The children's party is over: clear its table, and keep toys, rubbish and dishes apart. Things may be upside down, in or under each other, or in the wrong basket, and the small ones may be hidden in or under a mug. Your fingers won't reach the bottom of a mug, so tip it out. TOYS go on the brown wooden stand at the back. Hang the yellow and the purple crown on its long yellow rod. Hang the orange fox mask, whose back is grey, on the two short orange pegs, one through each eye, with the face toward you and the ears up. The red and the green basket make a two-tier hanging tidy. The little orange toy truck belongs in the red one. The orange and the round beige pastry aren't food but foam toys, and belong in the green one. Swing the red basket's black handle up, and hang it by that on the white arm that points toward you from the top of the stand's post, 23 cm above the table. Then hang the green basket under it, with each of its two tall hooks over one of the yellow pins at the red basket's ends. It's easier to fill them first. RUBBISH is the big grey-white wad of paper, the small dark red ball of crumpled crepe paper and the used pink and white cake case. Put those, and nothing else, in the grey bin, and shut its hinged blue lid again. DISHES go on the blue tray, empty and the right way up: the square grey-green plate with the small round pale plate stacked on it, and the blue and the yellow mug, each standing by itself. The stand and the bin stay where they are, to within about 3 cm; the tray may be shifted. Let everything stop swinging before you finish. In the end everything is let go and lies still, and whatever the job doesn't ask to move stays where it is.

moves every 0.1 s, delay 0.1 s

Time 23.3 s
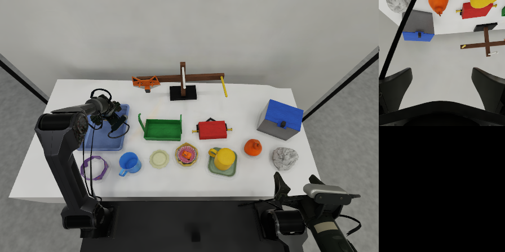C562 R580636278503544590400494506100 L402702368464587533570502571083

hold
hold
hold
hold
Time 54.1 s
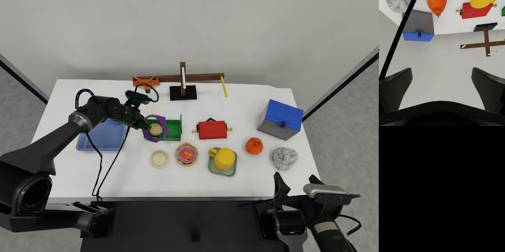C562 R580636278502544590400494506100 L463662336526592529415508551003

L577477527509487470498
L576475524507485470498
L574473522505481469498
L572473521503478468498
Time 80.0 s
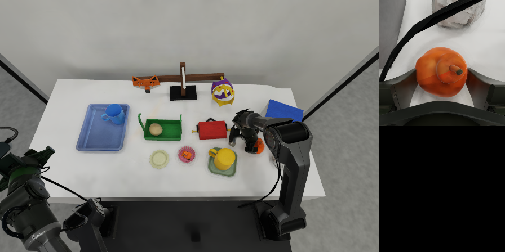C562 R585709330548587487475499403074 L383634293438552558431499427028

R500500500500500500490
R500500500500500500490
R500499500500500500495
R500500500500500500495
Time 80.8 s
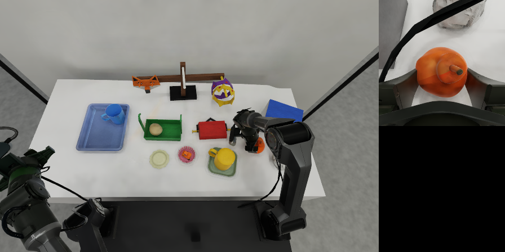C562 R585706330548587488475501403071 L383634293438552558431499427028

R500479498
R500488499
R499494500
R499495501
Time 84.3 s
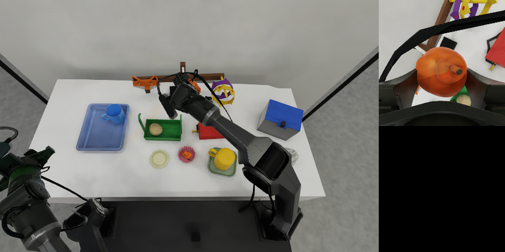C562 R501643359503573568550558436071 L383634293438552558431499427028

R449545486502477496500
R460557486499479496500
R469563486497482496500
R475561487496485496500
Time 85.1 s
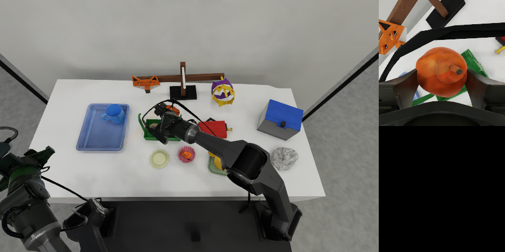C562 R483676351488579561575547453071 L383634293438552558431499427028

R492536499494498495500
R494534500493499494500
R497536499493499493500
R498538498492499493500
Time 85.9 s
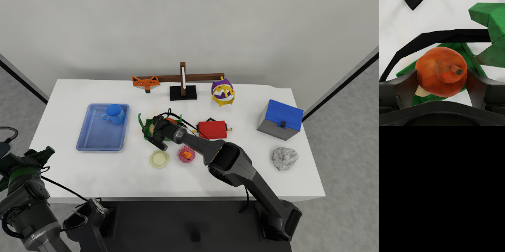C562 R480699349499588547582527450071 L383634293438552558431499427028

R501519502496500497500
R501511502
R501506503
R501503503500501500524
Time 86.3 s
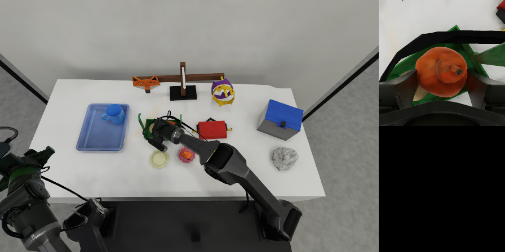C562 R480704349502590543583522449071 L383634293438552558431499427028

R501502503500501500524
R501503503500501500514
R502504502
R502504501
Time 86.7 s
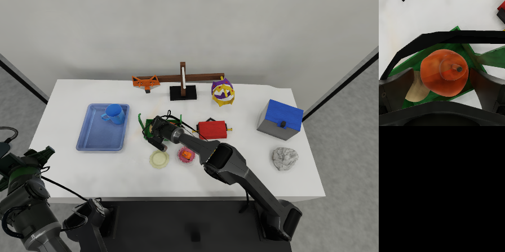C562 R480704349502590543583522449093 L383634293438552558431499427028

R501502500
hold
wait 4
R501493496
R501485492
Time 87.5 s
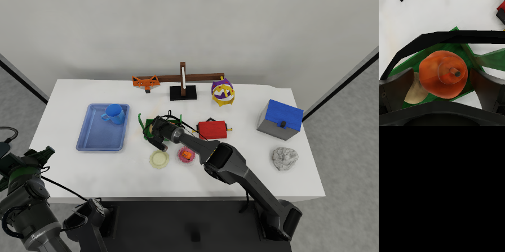C562 R481705349503590543583522449093 L383634293438552558431499427028

R505471487
R507459483500501501500
R518446480500504501500
R526439478500506501500
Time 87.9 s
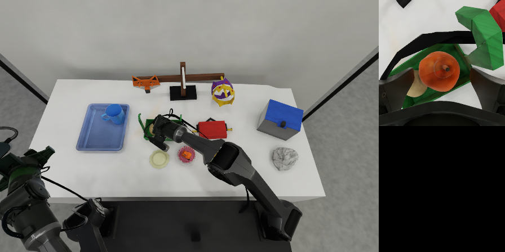C562 R484696347503590542583521448093 L383634293438552558431499427028

R537438476498509500500
R543441475498511500500
R553453472496514501500
R561464471495516501500
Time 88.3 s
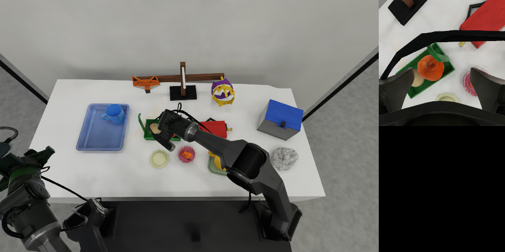C562 R495676339507591541578521441093 L383634293438552558431499427028

R567477467494518501505
R570485463493519501505
R569493459493519501500
R567498456493518500500
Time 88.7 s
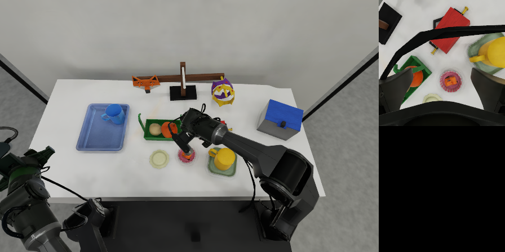C562 R517668328513593534565517426097 L383634293438552558431499427028

R558506459493516498500
R550513462492513497500
R537524471492510497500
R527532477493507498500
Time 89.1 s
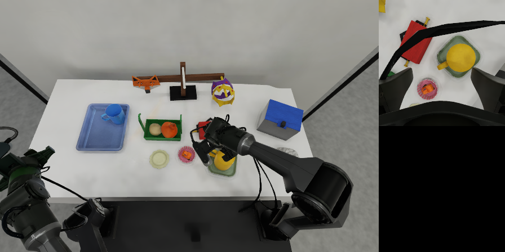C562 R536670315521595523552509415097 L383634293438552558431499427028

R516543485494505500500
R508551491495503502500
R502547495496502502500
R500539497496502502500
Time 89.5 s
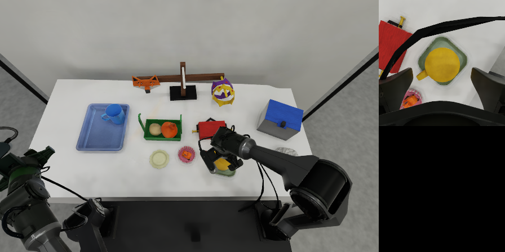C562 R543683310524596514547501412097 L383634293438552558431499427028

R498523498498502502500
R499511499
R499505499
R500503499
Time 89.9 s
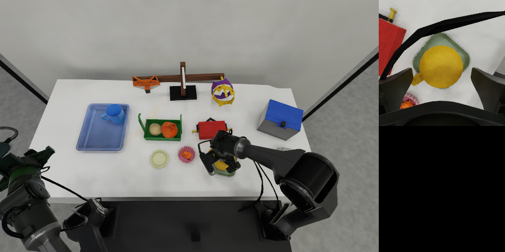C562 R543690310523596512546500411097 L383634293438552558431499427028

R500503499
R500503499
R500503499
R500502499
hold
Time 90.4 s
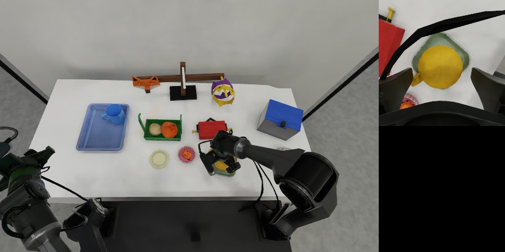C562 R543691309523597511546499411097 L383634293438552558431499427028

hold
hold
R502513501
R504525503
R506529503
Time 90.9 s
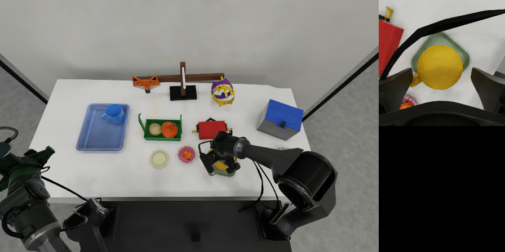C562 R544694309523597510545499411097 L383634293438552558431499427028

R506525505
R504514505501498500460
R502506504501498499460
R501501502501498499460
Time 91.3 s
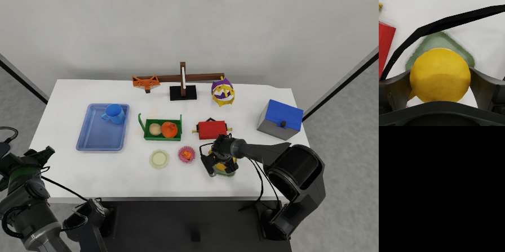C562 R545701310522597511545500411078 L383634293438552558431499427028

R501500501501498499460
R501500501501498499460
R501500501500498499460
R502490501
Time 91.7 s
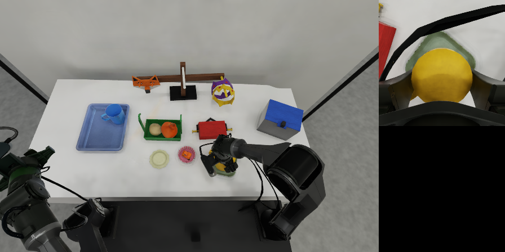C562 R545701310522597511545500411078 L383634293438552558431499427028

R501479501
R501466501
R500456501
R497455501
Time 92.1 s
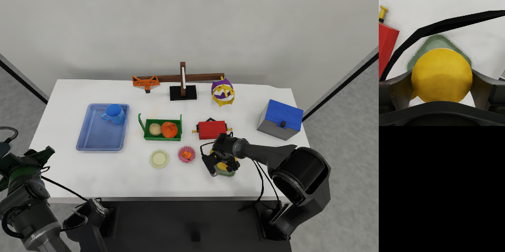C562 R546695310524596511547499412078 L383634293438552558431499427028

R497459501
R497472500
R497483500
R497490500
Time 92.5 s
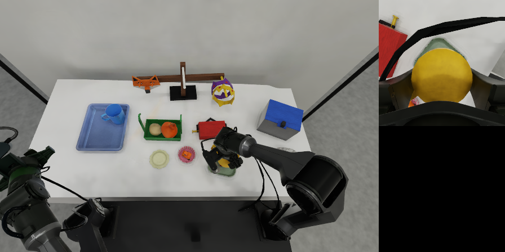C562 R546686310524596511546499411078 L383634293438552558431499427028

R496492501
R496492501
R497493501
R498496501
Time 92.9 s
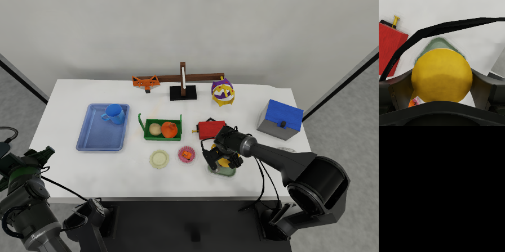C562 R545684310523597511546499411078 L383634293438552558431499427028

R499498500
hold
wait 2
R494501509507501505490 L507507507500502494506
R487503518513502510490 L513514514501504488506
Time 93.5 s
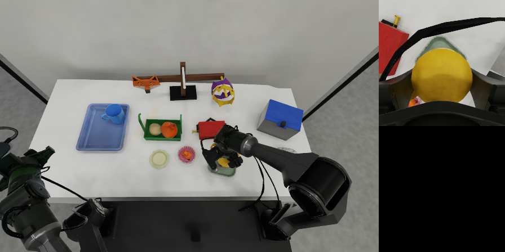C562 R545683310523597511546500411078 L383634293438552558431500427029

R474502530521502521490 L527527525500507477514
R464501537527502529490 L538536531499510468512
R454494533527500536490 L549538533497511463517
R447488526525498540490 L555534532496511462512
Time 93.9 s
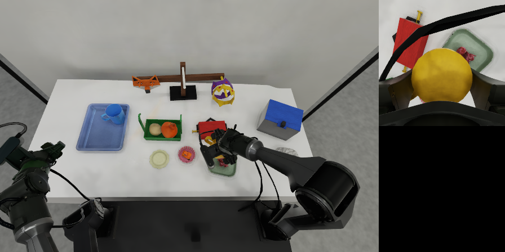C562 R535684320497593536539534414078 L394645302462568563428521434050

R444480512521496543490 L562529529495511462517
R443475502517494545490 L565526525493510462512
R446469489513492546490 L569521519491510462517
R449465480510491547490 L571518515489510463512
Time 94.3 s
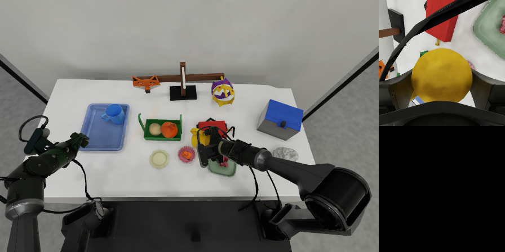C562 R521679323461576551522562425078 L411654310496579561433543440068

R455463469504489546490 L573513510487509463516
R461461462500488545490 L575510507486509464512
R470464459496488540490 L576505502484509464517
R477467459495488536490 L576502498482509465512
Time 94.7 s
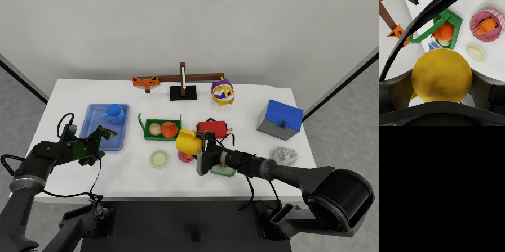C562 R507669314426546549497570429078 L434660313534581547448558438089

R485475466494491527490 L576497494480508465507
R491481472494492521490 L576494491478508466500
R495488482495495513490 L574490488476508467500
R497494489496497508490 L572487487476507468500
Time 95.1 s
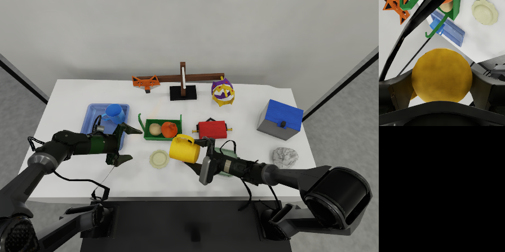C562 R503661305412525540485565425078 L458661312566571526465559427099

R498498493497498504490 L563486486477506471500
R499499494498498503490 L555486487478505475500
R499500494498498503490 L543487489482505481500
R499500495498499503490 L534488491486504485500
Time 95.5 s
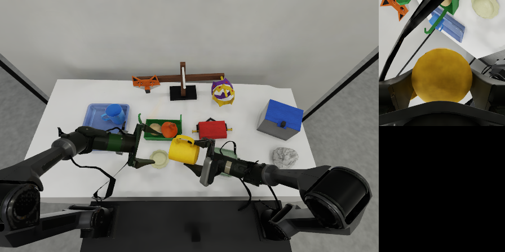C562 R502660304411523539484564424078 L478658308584553507477548415099

R499500496498499503490 L521490494491503490500
R499500497 L512492496495502493500
L506493496498502496500
L505494496499503497500
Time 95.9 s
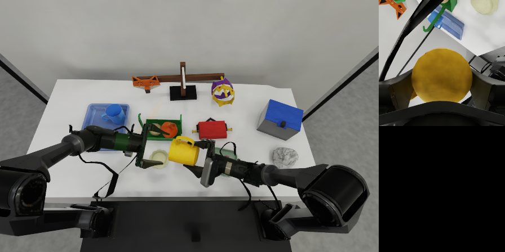C562 R502660303410522538483562423078 L483657307588547503481542411099

L505494496499503497500
L505494496499503497500
L504496496499502497500
L502497498
